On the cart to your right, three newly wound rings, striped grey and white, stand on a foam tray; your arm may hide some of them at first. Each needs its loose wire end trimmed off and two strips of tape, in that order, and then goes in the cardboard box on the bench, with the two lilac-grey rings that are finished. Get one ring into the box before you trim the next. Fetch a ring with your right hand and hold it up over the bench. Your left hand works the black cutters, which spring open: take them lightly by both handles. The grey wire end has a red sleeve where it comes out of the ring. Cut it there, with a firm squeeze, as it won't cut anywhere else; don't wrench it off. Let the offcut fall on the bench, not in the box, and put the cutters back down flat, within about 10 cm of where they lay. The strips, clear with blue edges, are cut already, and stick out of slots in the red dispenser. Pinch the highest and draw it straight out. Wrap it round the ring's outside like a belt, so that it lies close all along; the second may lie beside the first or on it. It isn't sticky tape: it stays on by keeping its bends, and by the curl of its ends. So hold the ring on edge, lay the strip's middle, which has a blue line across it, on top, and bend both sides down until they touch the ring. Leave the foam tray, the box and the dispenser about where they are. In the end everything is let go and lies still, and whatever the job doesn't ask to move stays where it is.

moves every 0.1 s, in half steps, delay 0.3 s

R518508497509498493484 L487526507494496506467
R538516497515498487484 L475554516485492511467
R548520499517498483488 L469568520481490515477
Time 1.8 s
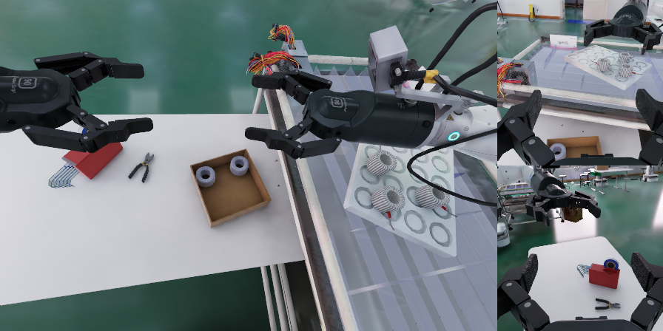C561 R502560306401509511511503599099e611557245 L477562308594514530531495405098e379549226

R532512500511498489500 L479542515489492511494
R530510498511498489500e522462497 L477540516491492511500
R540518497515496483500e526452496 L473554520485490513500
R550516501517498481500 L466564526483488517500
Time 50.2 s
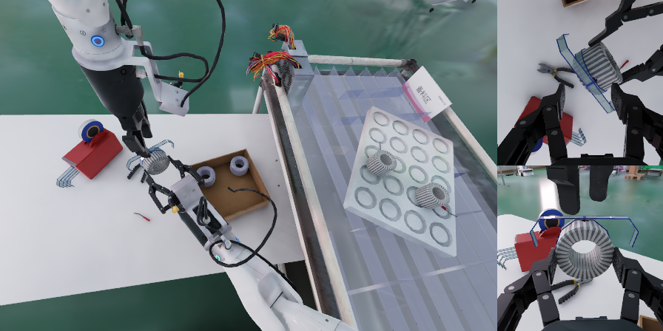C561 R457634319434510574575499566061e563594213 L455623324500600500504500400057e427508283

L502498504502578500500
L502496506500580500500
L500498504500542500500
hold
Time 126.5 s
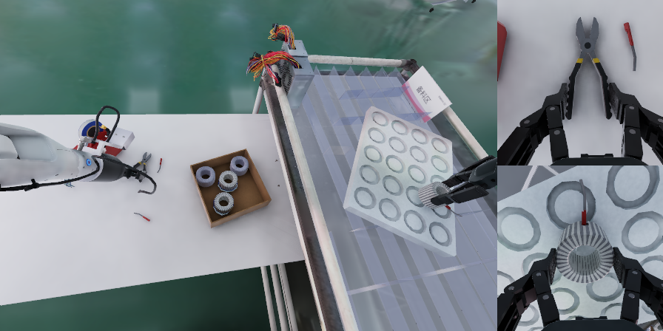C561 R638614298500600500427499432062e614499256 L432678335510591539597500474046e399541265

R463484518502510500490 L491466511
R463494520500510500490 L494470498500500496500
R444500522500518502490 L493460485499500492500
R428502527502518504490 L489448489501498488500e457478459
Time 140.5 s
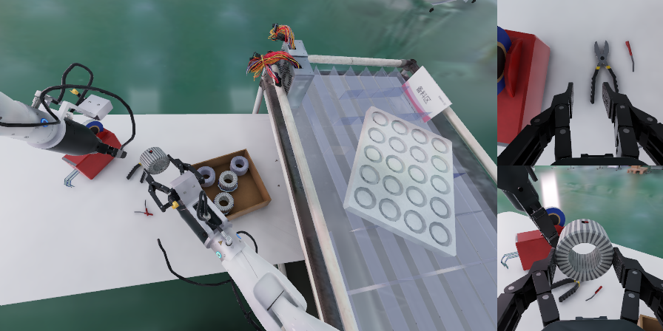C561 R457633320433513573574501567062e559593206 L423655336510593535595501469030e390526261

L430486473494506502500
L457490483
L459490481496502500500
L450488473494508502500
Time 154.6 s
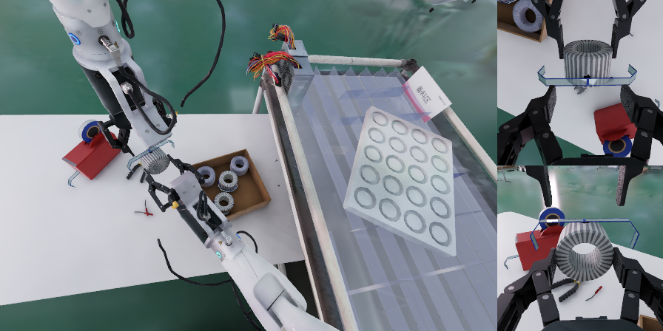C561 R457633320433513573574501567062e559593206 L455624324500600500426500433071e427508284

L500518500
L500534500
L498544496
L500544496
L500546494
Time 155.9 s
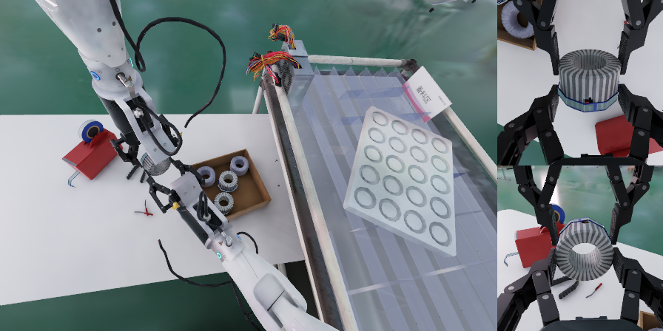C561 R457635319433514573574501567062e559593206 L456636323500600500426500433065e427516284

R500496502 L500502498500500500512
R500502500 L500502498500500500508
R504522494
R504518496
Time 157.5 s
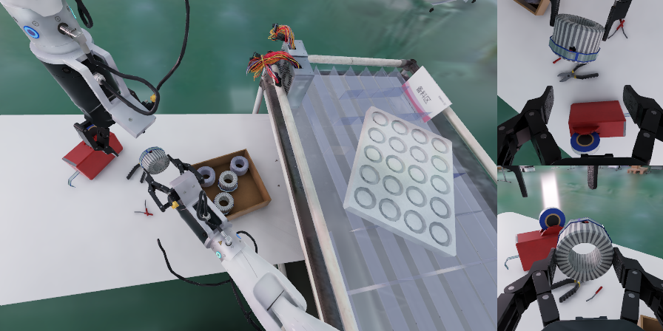C561 R457633320433513573574501567062e559593206 L444622324504600502450503413076e416507280

L456500499500464494500
L456500499500464494500
L456502499498462494500
L456502497499462492500
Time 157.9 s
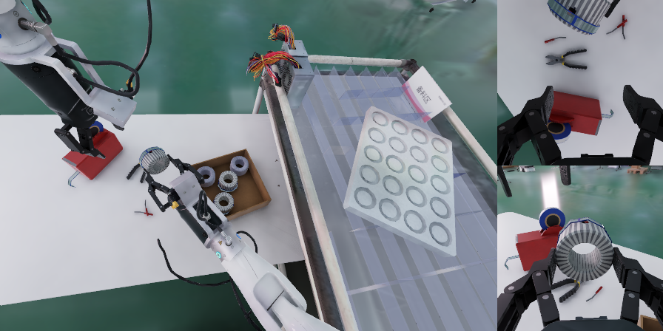C561 R457633320433513573574501567062e559593206 L435623324507600503477505403076e408506275

L454506497499462492500
L452508497498462494500
L454512497498462494500
L454516497498462494500
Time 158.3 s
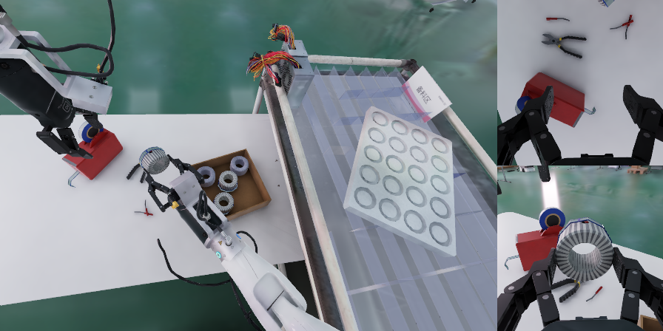C561 R457633320433513573574501567062e559593206 L425623323510599505504505400076e401507271

L452522497500462494460
L452526497500462494460
L452532495500462494460
L452538497500462494479
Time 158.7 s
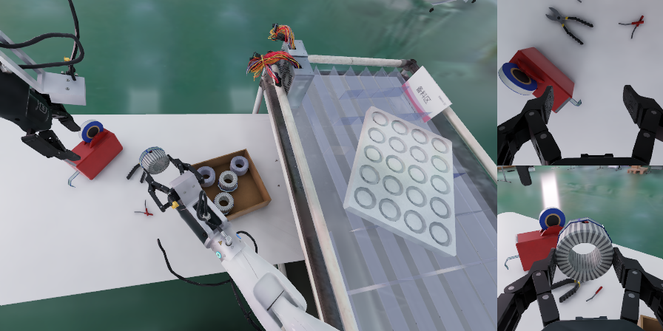C561 R457633320433513573574501567062e559593206 L415626323513599508532503405071e395510266

L450544495502464496491
L450550495502464496500
L468532496502478498500
L472534498502478496500
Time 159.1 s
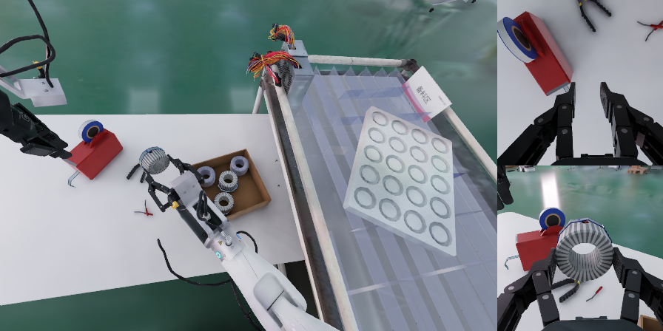C561 R457633320433513573574501567062e559593206 L405633322514598512558502418027e389514261

L466546500504472496500
L464540494502476498500
L470542498502480498500
L470550502504474496500
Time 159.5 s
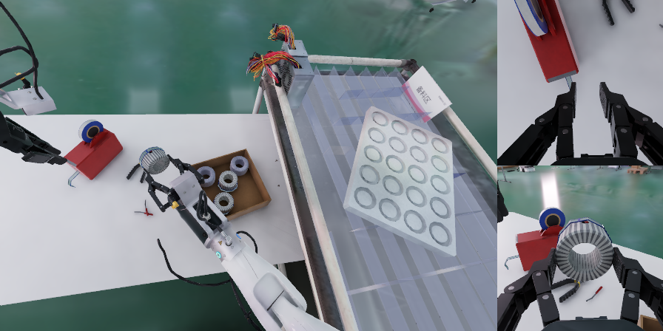C561 R457633320433513573574501567062e559593206 L398642322514598516573501432026e386519257

L468548500502476496500
L483540509502486496500
L501536516502492498500
L507532515
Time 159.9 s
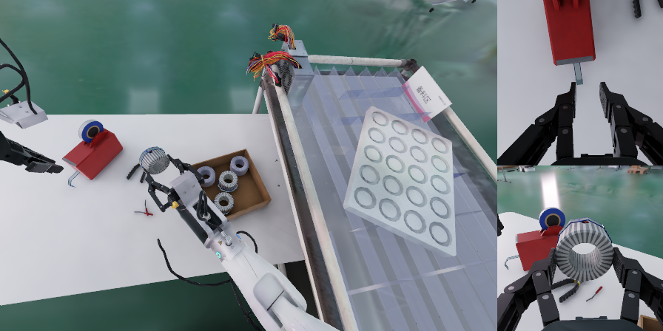C561 R457633320433513573574501567062e559593206 L390652320512597520584501445026e384524254

L505524512502496498500
L503520510
L503516508
L505512510
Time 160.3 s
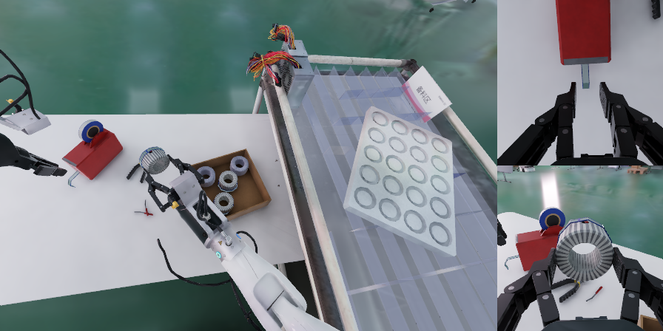C561 R457633320433513573574501567062e559593206 L389659322512597521587501450026e386530255

L505512510500498498500
L503512508
L506512504500498498500
L506508502
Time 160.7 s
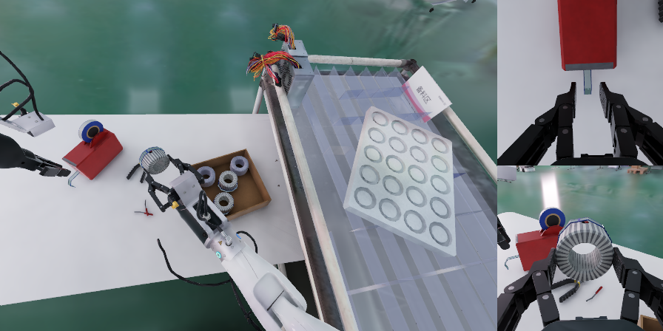C561 R457633320433513573574501567062e559593206 L389663324512597522587501451026e388533256

L504502504
L502498506
L504498504
L504500500
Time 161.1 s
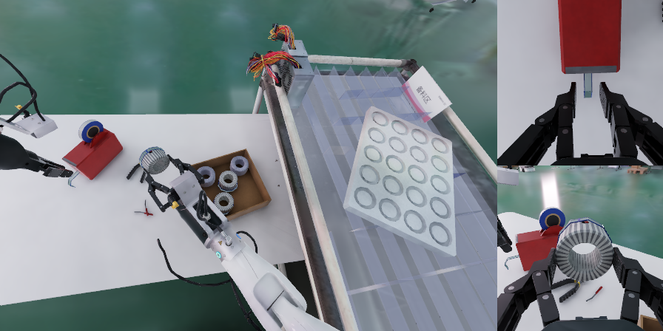C561 R457633320433513573574501567062e559593206 L389665324512597522588500452026e389535258

L506500500
hold
hold
hold
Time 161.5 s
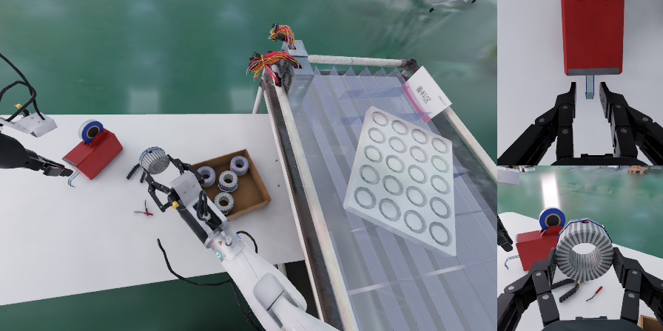C561 R457633320433513573574501567062e559593206 L389665325512597522588500453026e390536258

hold
L502526498500498500500
L504554498
L502548496
L502526500e510520503
L500508502502498500481e500504498
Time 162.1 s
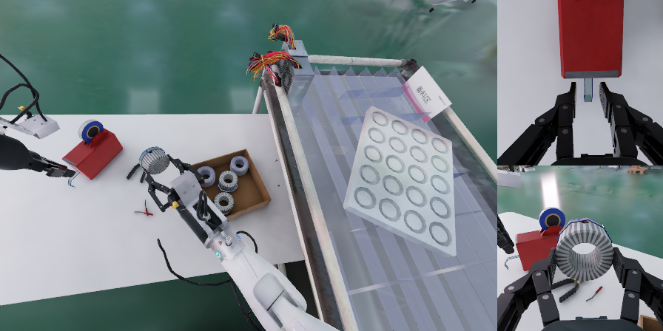C561 R457633320433513573574501567062e559593206 L390669324512597522588500453026e391537258

L500504498500498500481e494498496
L494500500500500502488
hold
hold
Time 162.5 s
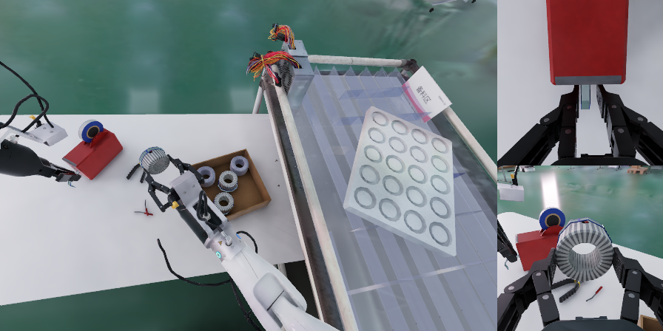C561 R457633320433513573574501567062e559593206 L391674324512597523589500454015e394542259

hold
L485500479
L475500456
L464500437
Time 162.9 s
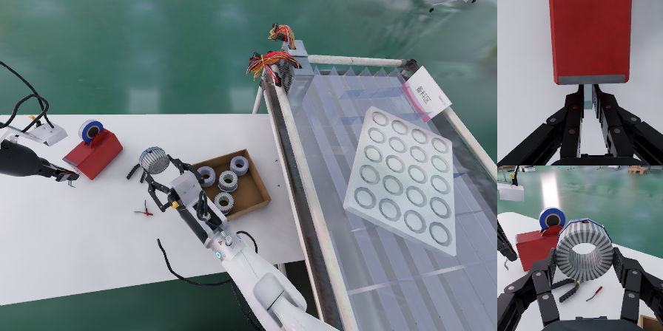C561 R457633320433513573574501567062e559593206 L391674324512597523589500454010e393542258

L460502433
L468502444
R500500500496500506490 L468502444
R500500500491502509490 L466502440
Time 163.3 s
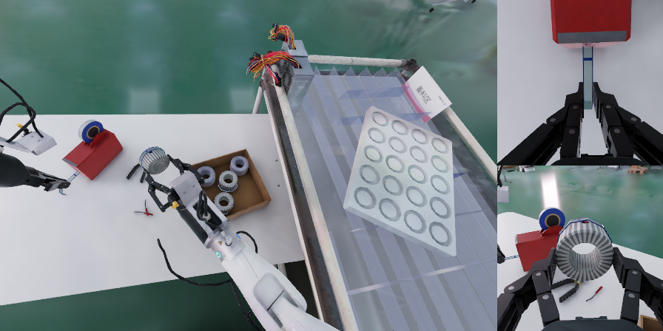C561 R457633320433513573574501567062e559593206 L386673316512597523589500453010e386539251

R498500500491502509490 L468502444
R498500500489502511490 L479474460
R498500500489502511490 L484446471
R498498500493502510490 L483452479
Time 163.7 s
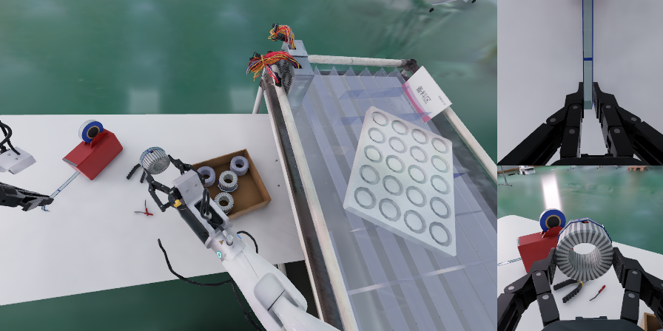C561 R457633320433513573574506567062e559593206 L379674303511597522588500453010e379536241

L493450485
L500436494
L498426500
L498452496
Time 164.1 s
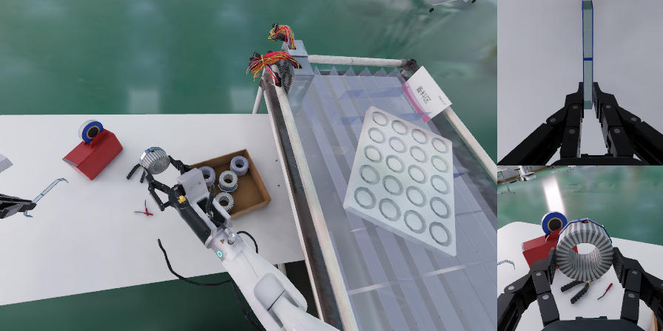C561 R457633320433513573574516565062e559593206 L376665298511597523589500454010e375529234

L506456498
L514442501498502500500
L516430507
L510454503
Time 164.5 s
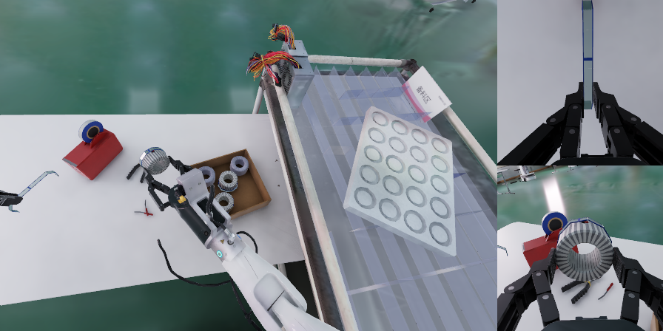C561 R457633319433513573574516565062e559593206 L377653298512597523589500454010e373522230

L523464510498506500500
L541460515496508498500
L554452526498510498500e507496522
L533468516498506500500e503500514
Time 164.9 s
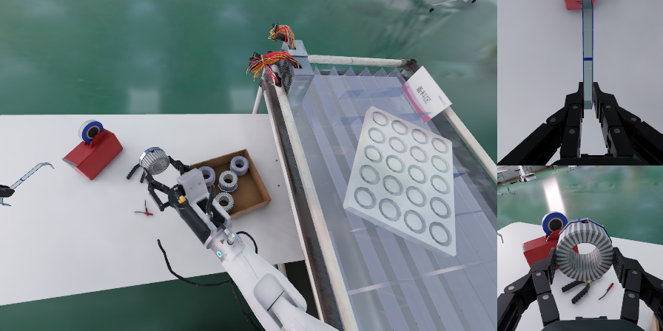C561 R457633319433513573574516565062e559593206 L379642299512597522588500453010e372518229

L537482515498508500500
L553484518496508498500
L568478531498510498500
L545484521498508498500
